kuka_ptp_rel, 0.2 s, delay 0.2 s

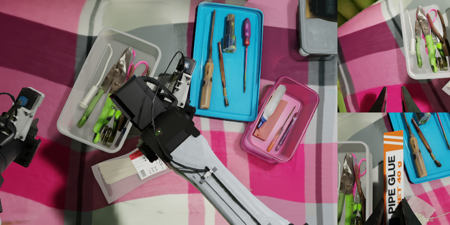R joints 44 113 95 -55 23 62, 365 26 118, 45 -11 -88, -36 -93 -7, 26. L joints 24 73 58 -44 18 49, 311 311 161, 57 -9 -82, -44 -87 -21, 23. Camera 227 27 861, 15 0 -99, 2 -100 0

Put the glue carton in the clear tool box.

R: PTP_REL {A1 1.61, A2 6.91, A3 8.38, A4 -0.94, A5 0.04, A6 0.77}
R: GRIP(15.6)
L: GRIP(22.3)
